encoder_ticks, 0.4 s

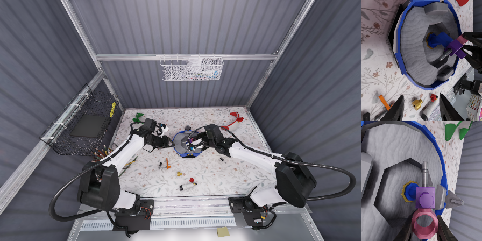R joints 35 89 54 -7 -9 -79, 335 -36 123, 51 56 -65, 67 22 71, 31. L joints -15 87 61 -42 40 -15, 294 115 133, 13 -68 -72, -20 -73 66, 43. Camera -59 56 792, 64 -1 -77, -2 -100 -1
2443,3061,2659,1971,1945,1154,31,1876,3041,2747,1575,2500,1882,43

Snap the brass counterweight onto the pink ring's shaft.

2443,3061,2659,1971,1945,1154,17,1890,2969,2655,1605,2546,2155,43
